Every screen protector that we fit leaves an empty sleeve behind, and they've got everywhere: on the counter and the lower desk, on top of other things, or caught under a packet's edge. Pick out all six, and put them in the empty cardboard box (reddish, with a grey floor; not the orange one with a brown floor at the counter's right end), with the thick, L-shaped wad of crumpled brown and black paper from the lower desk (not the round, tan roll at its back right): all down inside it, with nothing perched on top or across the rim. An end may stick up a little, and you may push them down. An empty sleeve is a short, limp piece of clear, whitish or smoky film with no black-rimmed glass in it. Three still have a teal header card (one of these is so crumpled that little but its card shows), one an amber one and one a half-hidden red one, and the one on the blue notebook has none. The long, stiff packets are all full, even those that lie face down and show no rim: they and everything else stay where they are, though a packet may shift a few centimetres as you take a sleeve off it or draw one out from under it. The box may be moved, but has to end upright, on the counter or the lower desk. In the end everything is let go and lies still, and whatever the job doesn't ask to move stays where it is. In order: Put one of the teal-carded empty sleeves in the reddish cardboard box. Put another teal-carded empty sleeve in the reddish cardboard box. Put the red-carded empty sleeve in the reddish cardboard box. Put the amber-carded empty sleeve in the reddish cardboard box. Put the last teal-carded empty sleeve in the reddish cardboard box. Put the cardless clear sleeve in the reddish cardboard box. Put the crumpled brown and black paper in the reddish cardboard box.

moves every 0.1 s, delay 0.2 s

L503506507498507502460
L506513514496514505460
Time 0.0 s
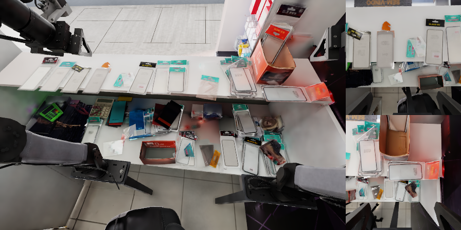C558 R602565332507588548599498489092 L425567352507589546599499488092

L509518520494521507475
L512519523494525508495
L511515523496526508500
L512512524498527508500
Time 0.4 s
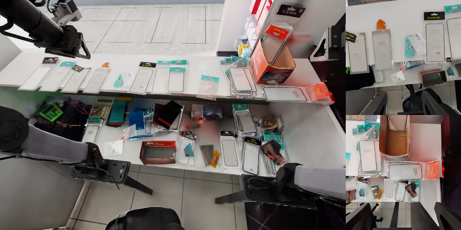C558 R602565332507588548599498489092 L427574356508593536597501474048

L512509524499528507500
L512509525499528507500
L512512524498528507500
L512514524498528507500
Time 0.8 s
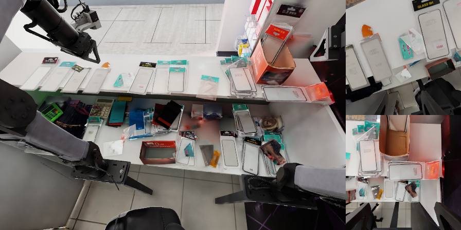C558 R602565332507588548599498489092 L430581363510596527587505450048

L512515522497528507500
L511516523498528507500
L511516522498528507500
L511517521497528507500
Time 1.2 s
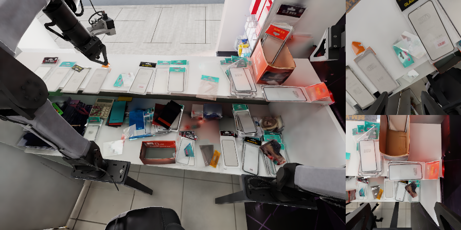C558 R602565332507588548599498489092 L433588370510598518571506430048

L511516521497528507500
L510516521497528507500
L510517518496529507500
L509517517496529507500
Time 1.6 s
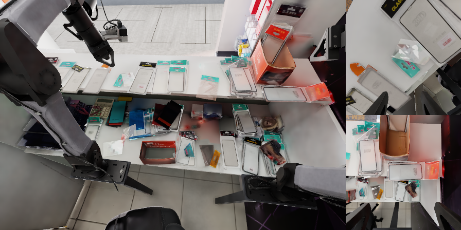C558 R602565332507588548599498489092 L436596377508599512550507414048

L509519515495528507500
L508518512495527507500
L506513506495521506500
L505512501494516505500
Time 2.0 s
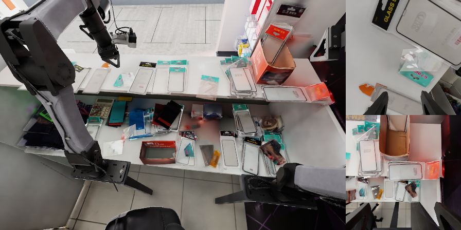C558 R602565332507588548599498489092 L439603384504600508525507404048

L504510499494513503500
L503511497493510503500
L503511496493509502500
L503509495493508502500
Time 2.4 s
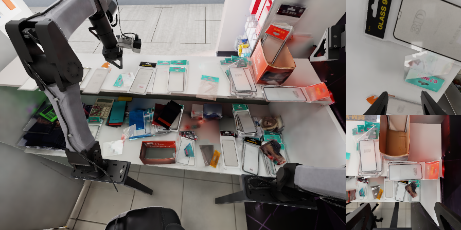C558 R602565332507588548599498489092 L440607386501600506513506401048

L503508495493507502500
L503507494493507502500
L504508493493507502500
L503506491493506502500
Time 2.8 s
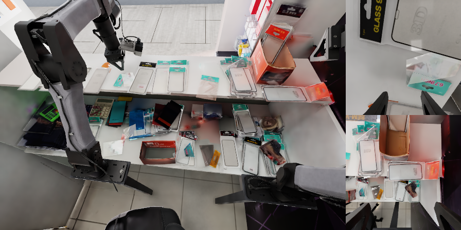C558 R602565332507588548599498489092 L440610388500600504507504400048

L503503491494504501500
L502501491494503501500
L502500491495502501500
L502501491494502501500
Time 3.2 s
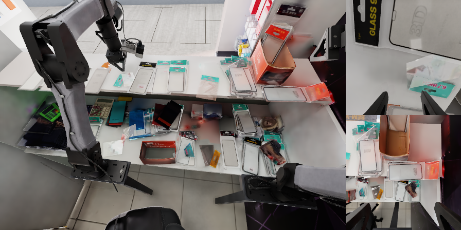C558 R602565332507588548599498489092 L441611388499600503504503400048

L502501490494502501500
L501501490495502500500
L500501491496501500500
L499500494497501500500
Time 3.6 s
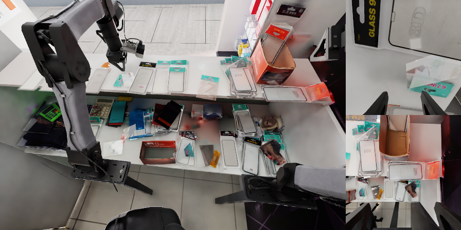C558 R602565332507588548599498489092 L441611387499600501503501400048

L500500496
hold
hold
hold
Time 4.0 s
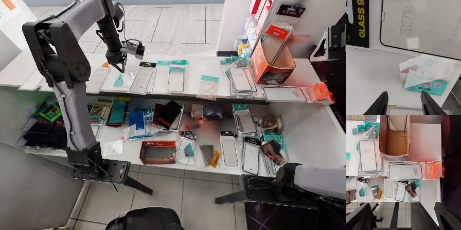C558 R602565332507588548599498489092 L441611385498600498502498400048

hold
L501502502
L502504502500498500500
L503506502
L504507502
L503508502
L502510502501497500500
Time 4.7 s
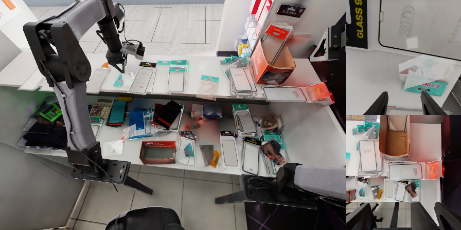C558 R602565332507588548599498489092 L441612385498600497502497400048

L501513502501497500500
L501514503501497500500
L501513504502497500500
L502512505503497499500
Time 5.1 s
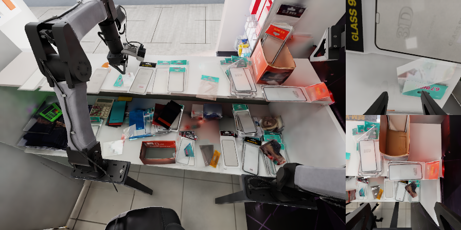C558 R602565332507588548599498489092 L441614384498600495502496400048

L501513504503497499500
L502511505503497499500
L502509505504497499500
L502508505504497499500
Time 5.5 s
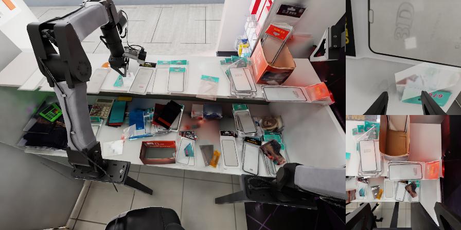C558 R602565332507588548599498489092 L441618384498600495502495400048

L501509504503497499500
L502508504504498499500
L500500500500500500500
hold
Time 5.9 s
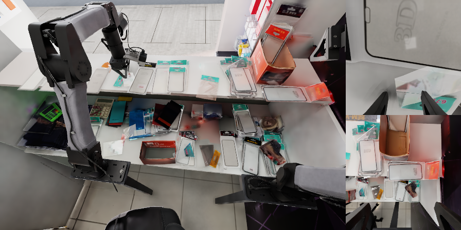C558 R602565332507588548599498489092 L441619384498600495502495400048

hold
hold
L500502499
L500504499
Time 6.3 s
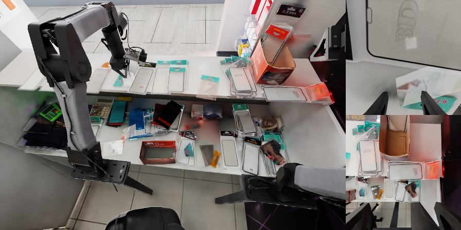C558 R602565332507588548599498489092 L441619385498600495502495400048

L500504499500500500460
L500504499500500500460
L500504501500500500472
L500504501501500500489
L500504501501500500490
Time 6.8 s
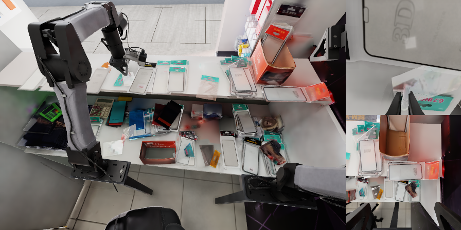C558 R602565332507588548599498489092 L441619384498600495502495400011

L500504501500500500490
L486494503501500500490
L472485505
L465472506504500500490
L458460508507499500490
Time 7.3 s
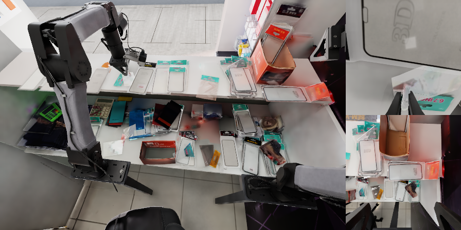C558 R602565332507588548599498489092 L440619385498600495501495400011

L469445503512500500490
L482431500516501500490
L493416493522501501490
L496425492519501501490
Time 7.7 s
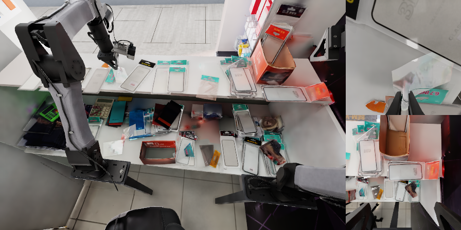C558 R602565332507588548599498489092 L430611389499600502502502400011

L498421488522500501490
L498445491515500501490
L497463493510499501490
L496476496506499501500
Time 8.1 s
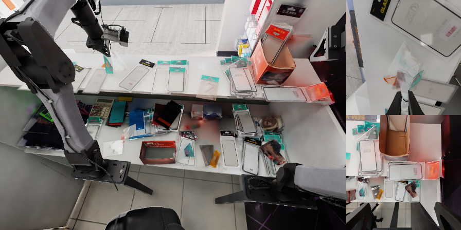C558 R602565332507588548599498489092 L430592388499598521502521402003

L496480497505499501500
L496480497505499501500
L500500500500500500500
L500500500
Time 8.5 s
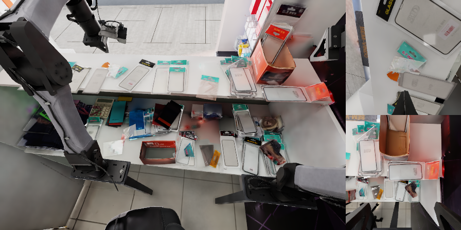C558 R602565332507588548599498489092 L430591387499598522502522402000

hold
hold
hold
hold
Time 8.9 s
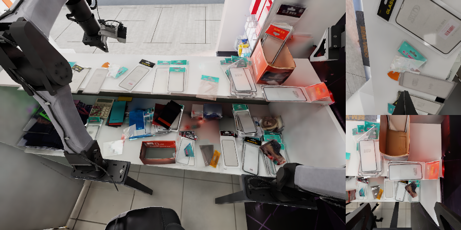C558 R602565332507588548599498489092 L430590387499598522502522402000

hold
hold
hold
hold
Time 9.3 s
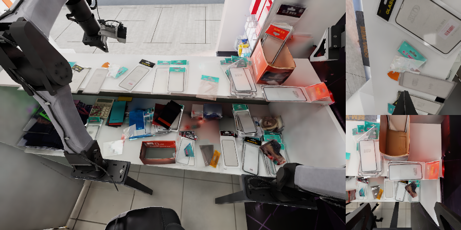C558 R602565332507588548599498489092 L430590387499598522501522402000

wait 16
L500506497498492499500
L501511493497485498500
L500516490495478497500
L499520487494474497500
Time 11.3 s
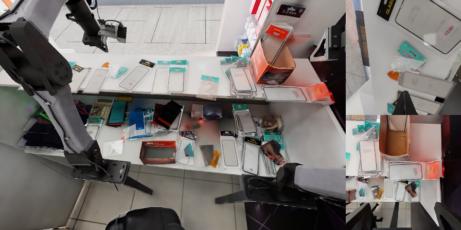C558 R602565332507588548599498489092 L430590387499598521505522402000

L499516488495472497500
L500515488496472498500
L500513489498471499500
L500514489498471499500
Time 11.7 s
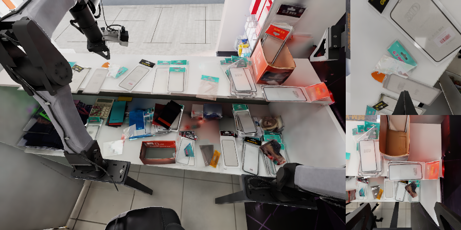C558 R602565332507588548599498489092 L430597383499599512528511405000

L500511490499471499500
L499508491501471500500
L499507490501471500500
L500506489501471500500
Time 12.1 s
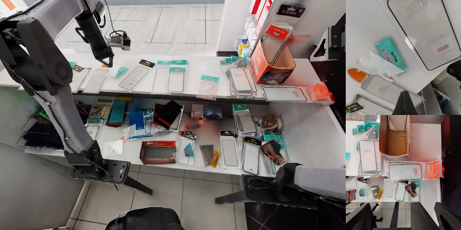C558 R602565332507588548599498489092 L430605379499600503552503415000

L500505490501471500500
L501506490500471499500
L501506493501476500500
L501506495502481500500
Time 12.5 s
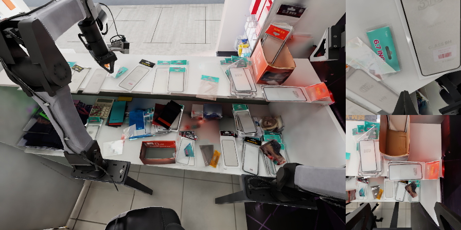C558 R602565332507588548599498489092 L430609375499600497572499431000

L502505497503486500500
L502504497504489499500
L502503498504491499500
L502502498504492499500
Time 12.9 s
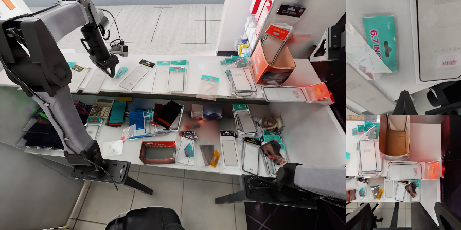C558 R602565332507588548599498489092 L430613373499600494581498442000

L502501499504492499500
L502499499504493499500
L502497499505495499500
L502495499505496499500
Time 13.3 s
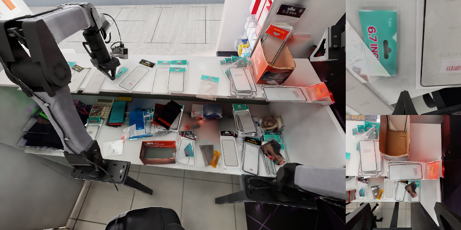C558 R602565332507588548599498489092 L430615373499600493584498446000

L502494499505497499500
L502493499505497499500
L502493499504497499500
L502494500503498499500
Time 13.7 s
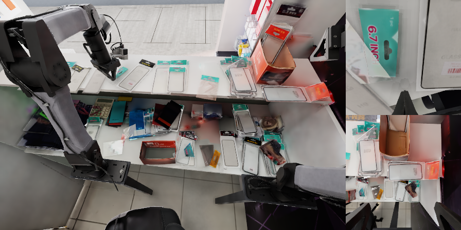C558 R602565332507588548599498489092 L430616373499600494585498448000

L502497501
hold
hold
hold
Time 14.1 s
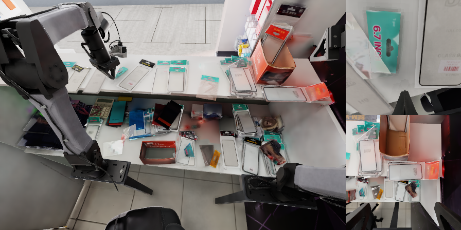C558 R602565332507588548599498489092 L431614373500600497586499449000

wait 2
L501503500
L500506501
L500508502
L500509503
L500509503
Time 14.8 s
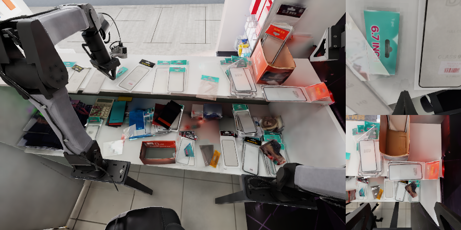C558 R602565332507588548599498489092 L431615373500600497586499449000

L500511502
L500511501
L500512501
L500511502
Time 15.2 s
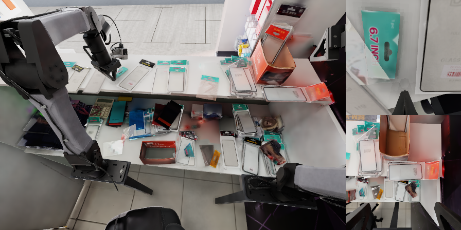C558 R602565332507588548599498489092 L431617373500600497586499449000

L500511502
L500511502
L500512502
L500511502
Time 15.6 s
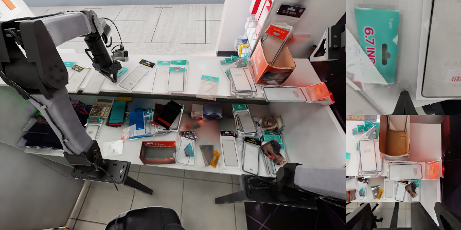C558 R602565332507588548599498489092 L431620373500600498586499449000

L500512501
L500500500500500500500
hold
hold
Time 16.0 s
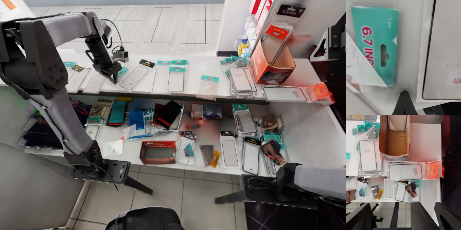C558 R602565332507588548599498489092 L431620373500600498586499449000

hold
L505502499
L509503496
L517503492
L523503487
L526503485
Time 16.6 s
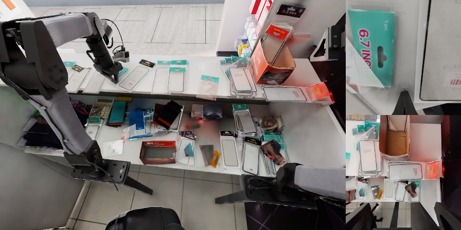C558 R602565332507588548599498489092 L433620372500600499586500449000

L527503484
L524503485
L522503486
L512492491
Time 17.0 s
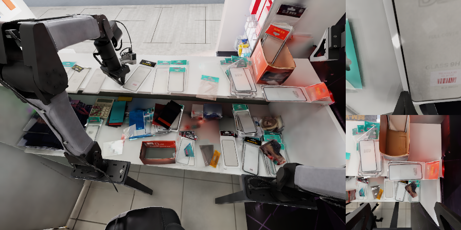C558 R602565332507588548599498489092 L442620368499600499585500448000

L504480496
L492479511500500499540
L485479526502502499540
L485489524500503499538
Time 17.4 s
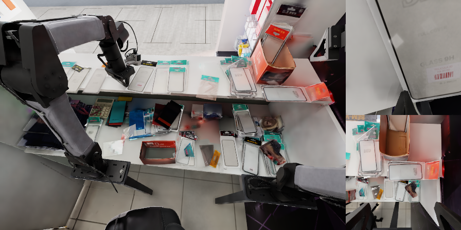C558 R602565332507588548599498489092 L446617367500600500585500448015

L480501524497504500515
L481509520494506500508
L483507522495506500500
L487505515496505500500
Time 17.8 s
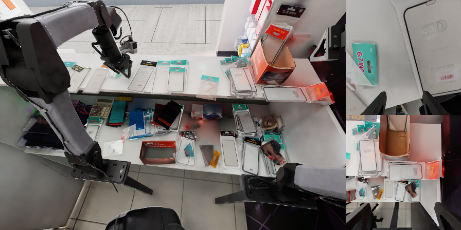C558 R602565332507588548599498489092 L442612377502600506585501447053

L488505511496505500500
L489506509495505500500
L488506511496504500500
L488508509496503500500
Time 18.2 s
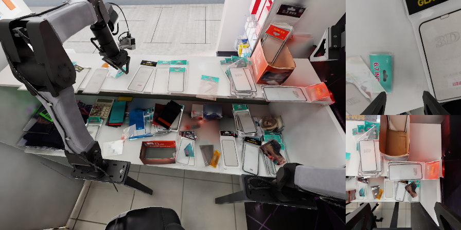C558 R602565332507588548599498489092 L440611383503600508583501444053

L489508506495503500500
L490508506495503500500
L490508507495503500500
L490509506495503500500
